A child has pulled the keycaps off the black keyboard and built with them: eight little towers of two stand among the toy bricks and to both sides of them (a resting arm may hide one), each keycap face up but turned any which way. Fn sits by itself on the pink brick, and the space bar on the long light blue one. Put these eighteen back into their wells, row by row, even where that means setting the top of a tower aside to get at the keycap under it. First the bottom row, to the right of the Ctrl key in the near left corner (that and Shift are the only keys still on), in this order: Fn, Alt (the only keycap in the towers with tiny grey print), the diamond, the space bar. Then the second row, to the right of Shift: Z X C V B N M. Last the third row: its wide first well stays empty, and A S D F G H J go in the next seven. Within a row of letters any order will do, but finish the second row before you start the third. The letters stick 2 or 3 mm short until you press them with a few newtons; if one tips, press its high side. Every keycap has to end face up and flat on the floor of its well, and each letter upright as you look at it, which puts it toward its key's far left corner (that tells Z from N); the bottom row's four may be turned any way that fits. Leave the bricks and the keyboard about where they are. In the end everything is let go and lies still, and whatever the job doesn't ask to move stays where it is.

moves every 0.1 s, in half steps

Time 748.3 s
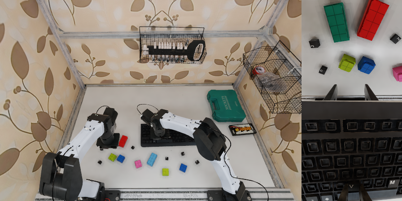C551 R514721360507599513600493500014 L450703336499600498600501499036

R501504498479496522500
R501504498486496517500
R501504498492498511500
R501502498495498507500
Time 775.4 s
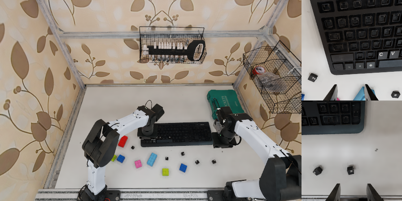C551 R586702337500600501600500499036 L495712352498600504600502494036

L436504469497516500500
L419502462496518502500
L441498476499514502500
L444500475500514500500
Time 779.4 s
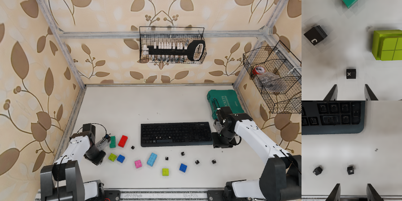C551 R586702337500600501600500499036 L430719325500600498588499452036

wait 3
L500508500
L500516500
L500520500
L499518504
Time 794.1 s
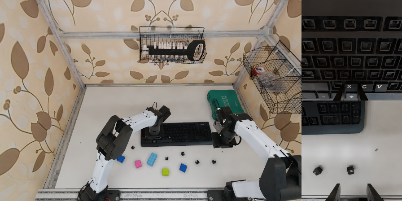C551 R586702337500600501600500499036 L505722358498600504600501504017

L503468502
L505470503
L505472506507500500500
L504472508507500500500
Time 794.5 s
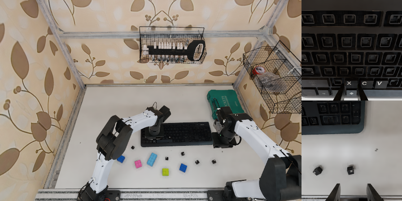C551 R586702337500600501600500499036 L505722357498600502600502503017

L504472508507500500500
L503472510507500500500
L500476510507498500500
L497482508
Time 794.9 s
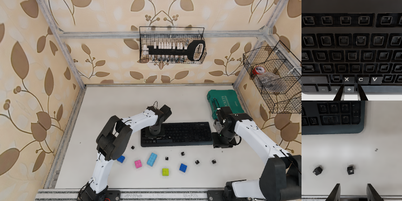C551 R586702337500600501600500499036 L505720358498600504600501503017

L498488506
L499494504
hold
hold
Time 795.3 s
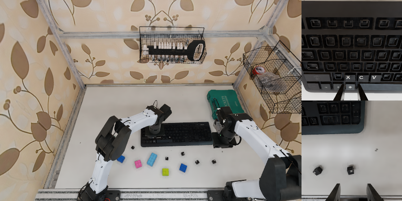C551 R586702337500600501600500499036 L505718358498600506600502504017

hold
hold
R499498494500512500500 L489480495498502499519
R500496490500526500500 L477458491497502500519
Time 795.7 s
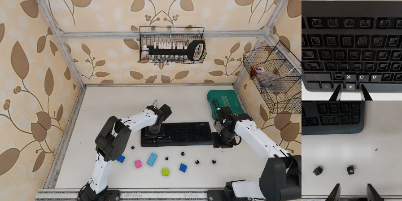C551 R586702337500600501600500497036 L505717358498600506600502504030

R497498483500534500500 L452446481496502499511
R498500479500538500500 L433446474
R497502473498538499500 L418458466493504500500
R497504473498538499500 L407480458490504503500
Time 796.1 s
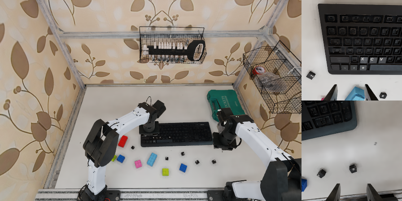C551 R586702334500600501598500479036 L496707356500600508600500505036

R494508474498538499500 L408494454488506504500
R494508474499538502500 L410500453486508502500
R495510477500538500500 L414498456487508501500
R494510481500538500500 L415498457488508499500
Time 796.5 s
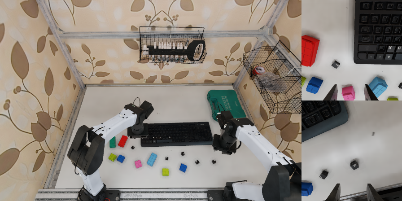C551 R586703331500600500592500462036 L482703350498600506600502504036

R493512483502538501500 L416502455488508499500
R494514484502538501500 L416504453488510499500
R496516485502538501500 L416508453488510499500
R495514489503538500500 L417508451488510499500
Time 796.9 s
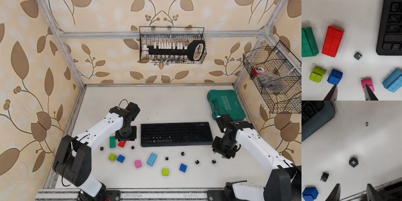C551 R586706327500600498584499446036 L468701345498600504600502504036

R493516493503540500500 L418510454490510497500
R493518493504540501500 L422512454488510496500
R495518494504538501500 L432514457488510496500
R496518495504540501500 L445518461487512498500
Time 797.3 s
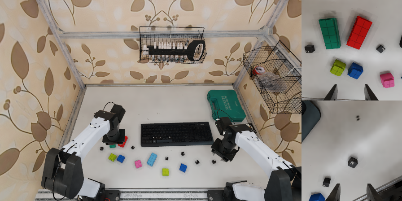C551 R586708326500600498572498431036 L455700340497600504600503504036

R494518498506540499500 L458522465488512496500
R494518498503536500500 L468522470488512496500
R496520499503538500500 L483520476489510495500
R497522500504540498500 L496516482491508496500
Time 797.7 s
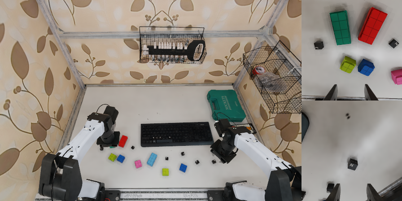C551 R585711325500600498558499419036 L450701338497600502600503501036

R497520500503536500500 L502516484492506494500
R497520500503536500500 L503516485492504494500
R497518500503536500500 L503516485492504494500
R498520499503536500500 L502516487491502496500
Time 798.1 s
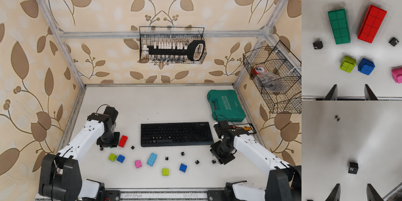C551 R585714325500600499545499411036 L450701337497600501600503500036

R497518500501538498500 L501514488492502497500
R497518500501538498500 L502510494
R499514502501528498500 L501508496
R500512500500516500500 L501506498
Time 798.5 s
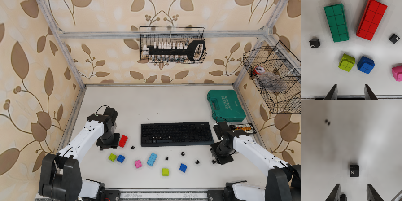C551 R585715325500600500529500404036 L450702336499600499600501499036

R500508497498508499500 L500504500
R500506497 L498504499
R501506496
R501506496
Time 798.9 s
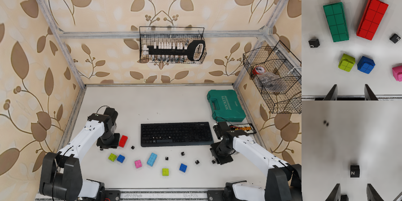C551 R585716325500600500526500403036 L450703336499600498600501499036

R500504497
R500504497
hold
hold
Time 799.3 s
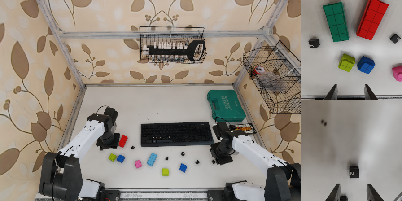C551 R585716325500600499525499403036 L450703336499600498600501499036

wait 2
R503508500
R503514500
R504520498
R504518501
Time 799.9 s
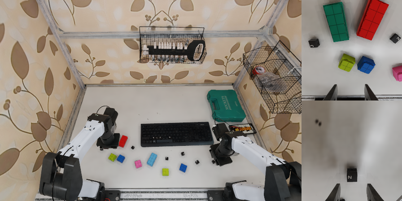C551 R585719324500600498526498403036 L450703336499600498600501499036

R504516505
R503516507
R504514508
R504510505
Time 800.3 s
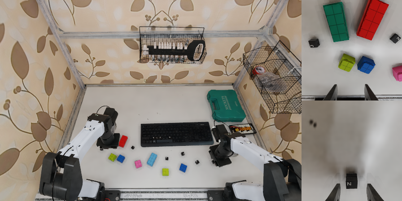C551 R585721324500600498526498403036 L450703336499600498600501499036

R504504505
R504500505
R505500503
R505498503
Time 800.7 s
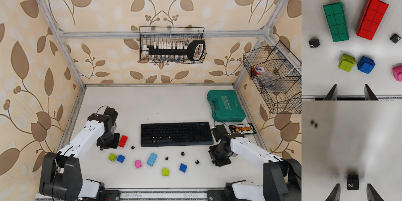C551 R585722324500600499526499403036 L450703336499600498600501499036

R503498502
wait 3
R502500501501500498464
R502500501501500498464
R502500501502500501485
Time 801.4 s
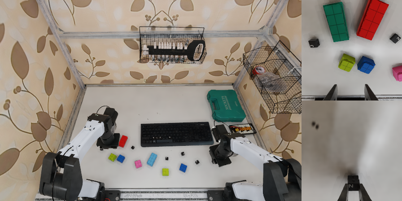C551 R585722324501600499526499403014 L450703336499600498600501499036

R500500500502500501487
R499500502502500501487
R497498500502500501487
R498468499
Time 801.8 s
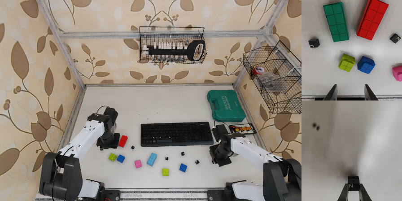C551 R585722325501600499526499403014 L450703336499600498600501499036

R498436499
R498438499
R498456499
R502486487493500500490
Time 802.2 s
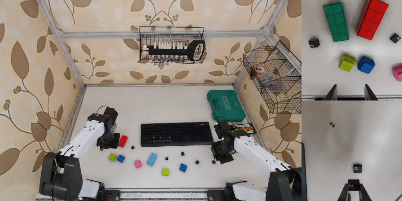C551 R585714326500600503526503403014 L450703336499600498600501499036

R500496486491500499490
R500496493
R498496496
R498496499
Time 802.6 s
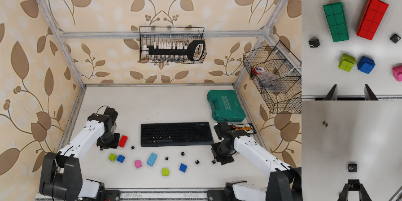C551 R585714324500600500526500403014 L450703336499600498600501499036

R499496502
R499496502
hold
hold
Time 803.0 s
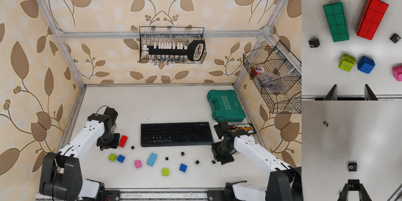C551 R585714324501600500526500403014 L450703336499600498600501499036

hold
hold
R483492510503488500490
R470482518504474498490
R448480532508462496490
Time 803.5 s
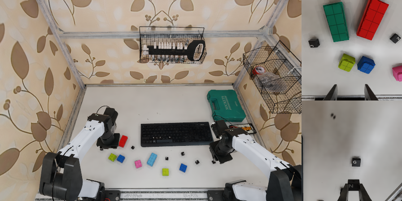C551 R582712326501600501533501406014 L450703336499600498600501499036

R438482539507458493490
R451492531505468493490
R450496536506468495490
R445496542509466494490
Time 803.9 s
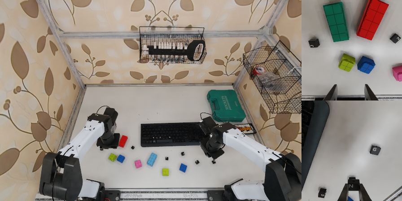C551 R572710330503600502551500414014 L450703336499600498600501499036

R452496540509468494490
R446496545511466495490
R441498549512462494490
R448500542509468494490
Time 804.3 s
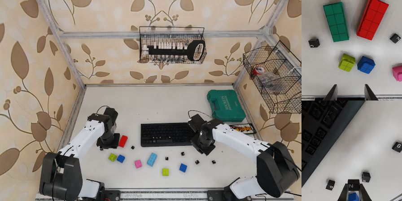C551 R564710335505600505564500423014 L450703336499600498600501499036

R444502544510464493490
R442500547510462493490
R449500540509466491490
R444502544509464491490
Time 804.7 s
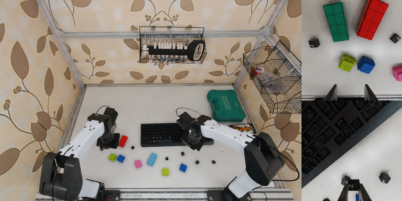C551 R553710342507599509578500438014 L450703336499600498600501499036

R442504544507460490490
R451504538506466492490
R445508539507462490490
R444510541505460489490
